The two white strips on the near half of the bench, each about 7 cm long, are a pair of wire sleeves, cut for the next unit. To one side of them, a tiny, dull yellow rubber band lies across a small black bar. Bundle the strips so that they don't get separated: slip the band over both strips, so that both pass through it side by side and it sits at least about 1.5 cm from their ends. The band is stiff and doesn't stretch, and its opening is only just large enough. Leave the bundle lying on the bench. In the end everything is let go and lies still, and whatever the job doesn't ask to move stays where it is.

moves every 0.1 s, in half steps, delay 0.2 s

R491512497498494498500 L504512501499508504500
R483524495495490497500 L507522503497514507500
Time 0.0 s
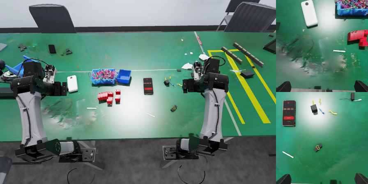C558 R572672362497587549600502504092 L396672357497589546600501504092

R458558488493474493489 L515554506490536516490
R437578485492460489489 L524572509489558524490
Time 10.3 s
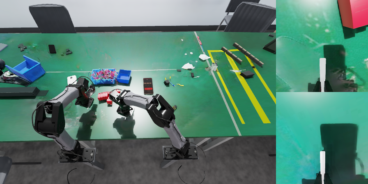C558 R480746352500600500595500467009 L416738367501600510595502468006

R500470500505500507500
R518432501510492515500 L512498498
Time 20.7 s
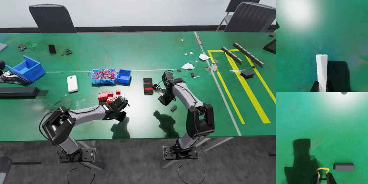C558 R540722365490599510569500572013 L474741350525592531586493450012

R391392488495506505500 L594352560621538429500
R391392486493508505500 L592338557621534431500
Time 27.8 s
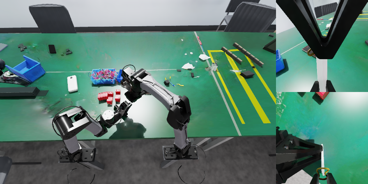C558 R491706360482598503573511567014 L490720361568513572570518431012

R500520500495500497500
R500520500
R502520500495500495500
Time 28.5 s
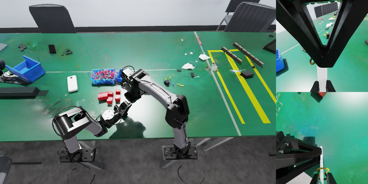C558 R491710360484599500573511567014 L490720361568514572570518431012

hold
R500506498
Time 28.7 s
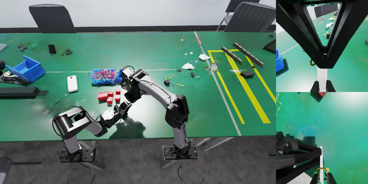C558 R491710360485599500573511567014 L490720361568514572570518431012

R500514498498500498500
R498518498495500497500
R498524498495500495500
R498522498495500497500
R500514498
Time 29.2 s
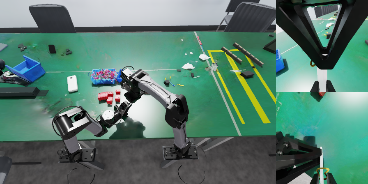C558 R491711360485599499573512567014 L490720361568514572570518431012

R500508500500500498517
R500508500500500498517
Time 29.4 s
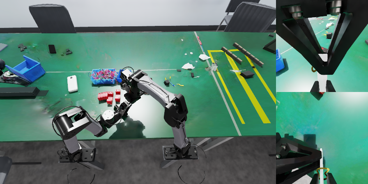C558 R491712360486599498573512567014 L490720361568514572570518431012

R504486499505500503510
R508466499509502507500
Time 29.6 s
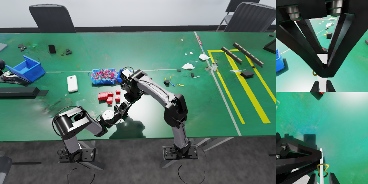C558 R491712360486599498573512567025 L490720361568514572570518431012

R534432497514506512500
R558400495519512517500
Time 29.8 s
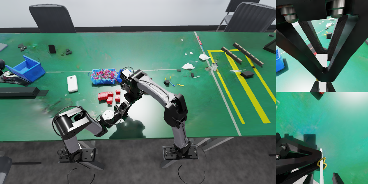C558 R491712360486599498573512567029 L490720361568514572570518431012

R606406492514522512500
R646432492505532503500
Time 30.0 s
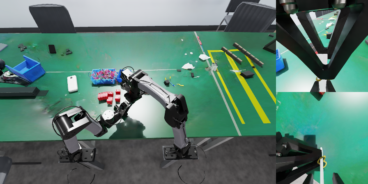C558 R492709360484599500573512567029 L490720361568514572570518431012

R670474484491540493500 L495504497481500505500
R670496476482540489500 L491512491463498512500
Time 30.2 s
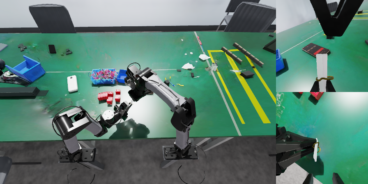C558 R499700361479598507577512563029 L490720361568514572570518431012

R645500472482536491500 L483524484435494522500
R625494469485532492500 L476546477410492532500
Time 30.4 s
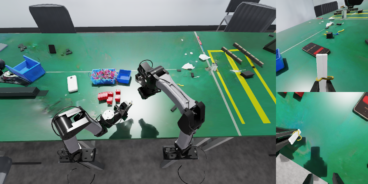C558 R513699362481598508584512552029 L490719361568515572570517431012

R588492466489522494500 L467584469390486545500
R564492466491514495500 L453618459375480557500
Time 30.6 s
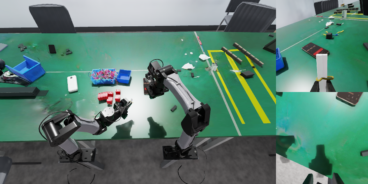C558 R524699362484599506590512541029 L490713361567521571571511430012

R537496466493506497500 L439634447367470567500
R524496470493502497500 L430626438363462569500
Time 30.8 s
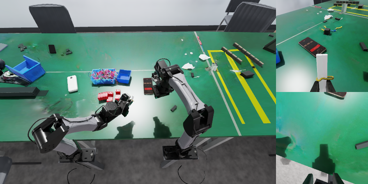C558 R530698362485599506593512535029 L491712362565537567571501430012

R516496471 L421620433365454573500
R514496474 L412624424366448579500
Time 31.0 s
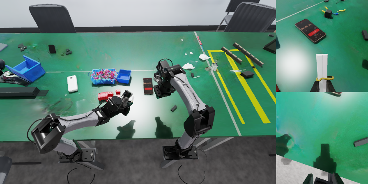C558 R532698362486599505594512533029 L491715362557557558575493434012

R514494476 L406636417383452579500
R514494476 L406636415400460574500
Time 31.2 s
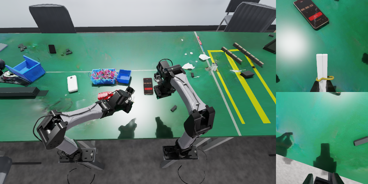C558 R532698361486599504594512533029 L491719362546576546581486443012

R513496478 L413628420425472562500
R510496484 L425612435443482549500
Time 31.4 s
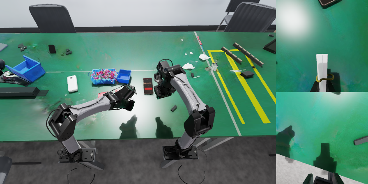C558 R533698361486599504594512533029 L489726360529591529588486455012

R505500491 L442580450459488537500
L456556462470490527500
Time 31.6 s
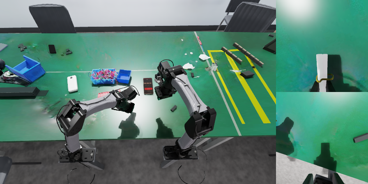C558 R534698359486599503594512532029 L485736356516597516592491462012

L463536467477492522500
L465524469481492519500
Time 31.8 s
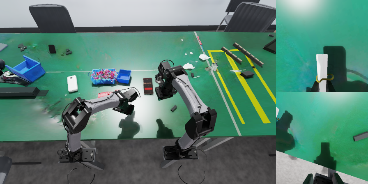C558 R534698358487599503594512532029 L484741355511599510593494463012

L463520469482494517500
L463520469482494517500
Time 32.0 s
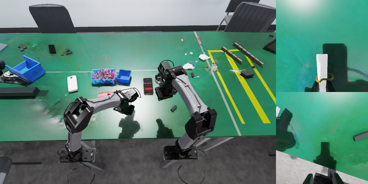C558 R534698358487599503594512533029 L484742355509599509593494464012

L463520467482494517500
L463522467480494517500
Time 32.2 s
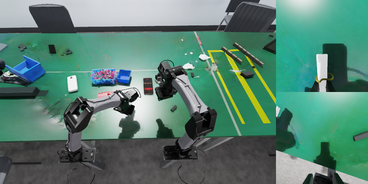C558 R534698358487599503594512533029 L484742355509599509593494464012

L465520471482496517500
L470516474486496514500
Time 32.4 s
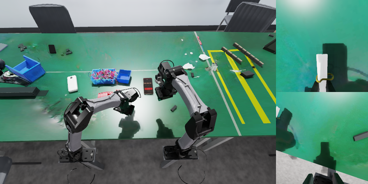C558 R534698358487599503594512533029 L483742354508599508594495465012

L479506483491498509500
L488498490495498505500
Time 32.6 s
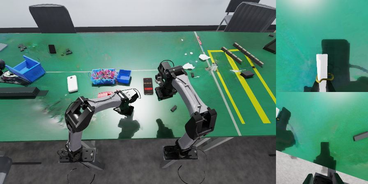C558 R534698358487599503594512533029 L481744353505600504594497466012

L493498495
hold
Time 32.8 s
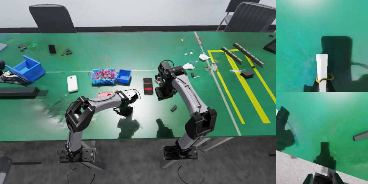C558 R534698358487599503594512533029 L480745351502600502594498467012

hold
L503498504
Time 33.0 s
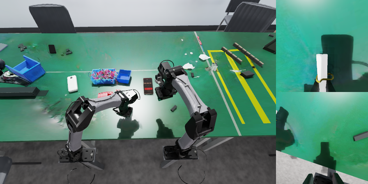C558 R534698358487599503594512533029 L479745351501600501595499467012

L505498503
L502498502
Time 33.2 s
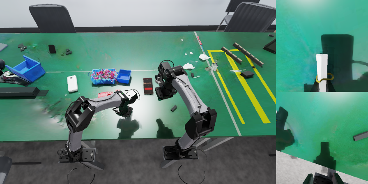C558 R534698358487599503594512533029 L479745351501600500595499468012

hold
hold
hold
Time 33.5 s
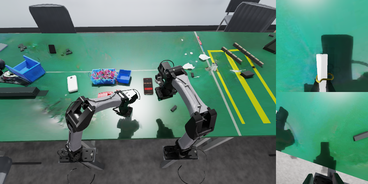C558 R534698358487599503594512533029 L479745351501600501595499468012

L502504502
L502510500498502502500
L502512500
L502514500
L500514500
L500512500
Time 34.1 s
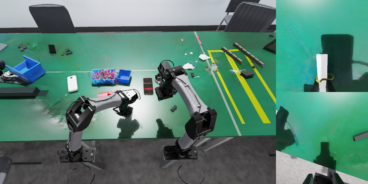C558 R534698358487599503594512533029 L479745351501600500595499468012

L500512500498502502521
L500512500498502502521
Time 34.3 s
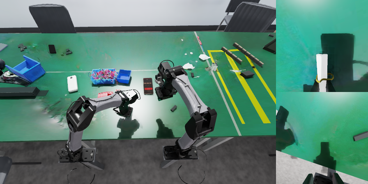C558 R534698358487599503594512533029 L479745351501600500595499468012

L502510500498502502512
L502506502
